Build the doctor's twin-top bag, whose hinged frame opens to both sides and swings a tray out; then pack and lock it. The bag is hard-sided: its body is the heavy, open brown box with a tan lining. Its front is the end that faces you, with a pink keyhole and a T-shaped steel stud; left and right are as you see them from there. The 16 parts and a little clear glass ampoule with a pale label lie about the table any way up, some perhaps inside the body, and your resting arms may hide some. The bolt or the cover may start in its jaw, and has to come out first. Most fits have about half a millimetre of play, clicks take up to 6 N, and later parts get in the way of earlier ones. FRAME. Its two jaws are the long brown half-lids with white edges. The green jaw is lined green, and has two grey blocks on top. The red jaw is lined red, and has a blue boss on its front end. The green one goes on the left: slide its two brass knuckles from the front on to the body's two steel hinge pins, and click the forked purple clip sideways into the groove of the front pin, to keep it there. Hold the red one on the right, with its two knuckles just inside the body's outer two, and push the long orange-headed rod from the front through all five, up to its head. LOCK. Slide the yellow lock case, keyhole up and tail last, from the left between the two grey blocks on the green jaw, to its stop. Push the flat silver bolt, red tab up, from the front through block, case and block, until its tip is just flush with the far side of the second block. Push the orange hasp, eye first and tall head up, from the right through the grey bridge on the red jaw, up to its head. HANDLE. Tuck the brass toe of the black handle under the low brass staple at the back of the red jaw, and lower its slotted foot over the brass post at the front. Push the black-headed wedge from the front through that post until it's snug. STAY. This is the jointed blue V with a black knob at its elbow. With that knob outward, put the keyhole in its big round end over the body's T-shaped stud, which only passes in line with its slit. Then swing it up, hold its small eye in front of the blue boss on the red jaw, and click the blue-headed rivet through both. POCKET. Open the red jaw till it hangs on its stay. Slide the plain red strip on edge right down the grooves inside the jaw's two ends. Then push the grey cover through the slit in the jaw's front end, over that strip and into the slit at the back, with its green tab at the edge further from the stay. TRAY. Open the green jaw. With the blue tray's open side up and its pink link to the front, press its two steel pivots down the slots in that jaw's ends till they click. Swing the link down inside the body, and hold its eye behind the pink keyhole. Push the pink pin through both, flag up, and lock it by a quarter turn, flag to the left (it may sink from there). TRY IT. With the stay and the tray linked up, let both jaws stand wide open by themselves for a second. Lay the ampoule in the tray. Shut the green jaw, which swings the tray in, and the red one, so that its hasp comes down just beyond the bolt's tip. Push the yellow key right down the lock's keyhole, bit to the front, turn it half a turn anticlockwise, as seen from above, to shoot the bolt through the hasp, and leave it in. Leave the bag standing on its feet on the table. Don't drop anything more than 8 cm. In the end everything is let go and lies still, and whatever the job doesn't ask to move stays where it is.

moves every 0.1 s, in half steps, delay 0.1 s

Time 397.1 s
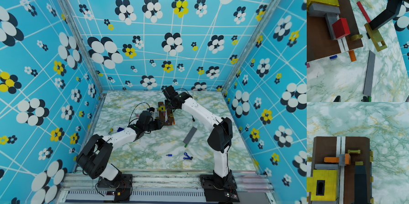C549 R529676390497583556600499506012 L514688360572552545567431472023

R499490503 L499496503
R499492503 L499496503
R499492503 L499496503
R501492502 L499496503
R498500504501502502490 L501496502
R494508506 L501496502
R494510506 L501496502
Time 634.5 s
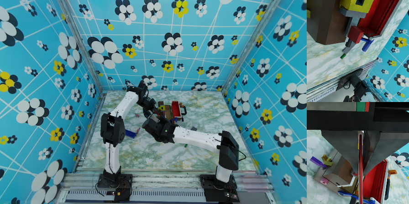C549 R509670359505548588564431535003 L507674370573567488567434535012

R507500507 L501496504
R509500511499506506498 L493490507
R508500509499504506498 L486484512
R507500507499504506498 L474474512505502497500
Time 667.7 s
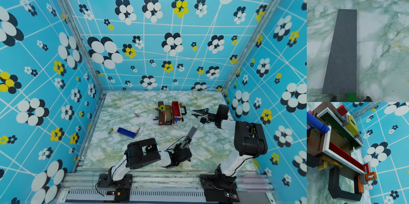C549 R568685380411514544512416552025 L555720334554551567578500438030

L500502493
L500502493
L500502493
L500502493
L501502494
L499500496
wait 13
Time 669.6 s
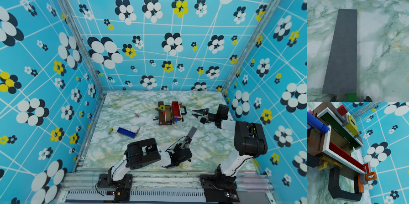C549 R568685380411514544512416553025 L555720334553551568579500438030

hold
L499502498500502500470
L499502498500502500470
L498502501500502500489
L498502501500502500492
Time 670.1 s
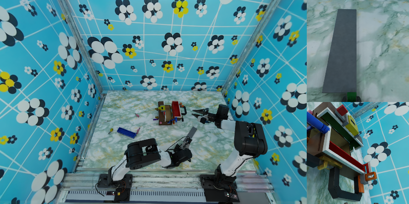C549 R568685380411514544512416553025 L555719334553551568579500438009

L498502501500502500492
L498502501500502500492
hold
hold
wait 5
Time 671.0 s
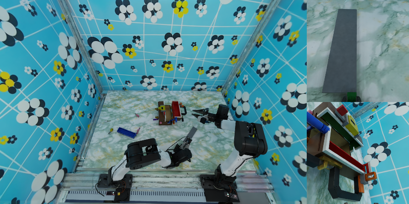C549 R568685380411514544512416553025 L555720334554551568578500438009

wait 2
R497502499 L500490500
R495504496 L500478500
R495506496 L496456498
R495510496 L492434496498498501492
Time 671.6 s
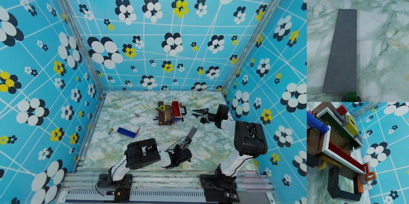C549 R568685380411514544512415552025 L555719333554551567578500437009

R497514495 L478418485497494499492
R496518493 L467406476496488498492
R496518493 L460408471495484496492
R496518493 L452414467494478499492
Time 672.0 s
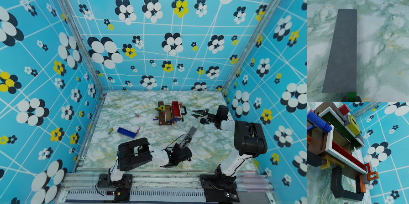C549 R567686380411514544512416552025 L552710331552555565578501437010

R497516495 L445422467494472502491
R497516495 L440428470492470503492
R496516493 L440422470495466503491
R496516493 L445410471496460501491
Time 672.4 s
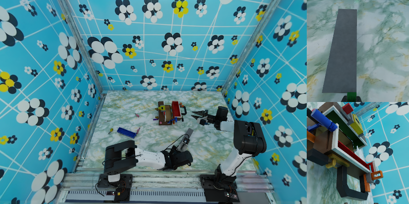C549 R567688379411514544512416552025 L544702323545561565582500443010

R496516493 L449406474497458499491
R497516492 L447402475501452502491
R496518491 L440404475503446505491
R496514493 L449422488506456506491
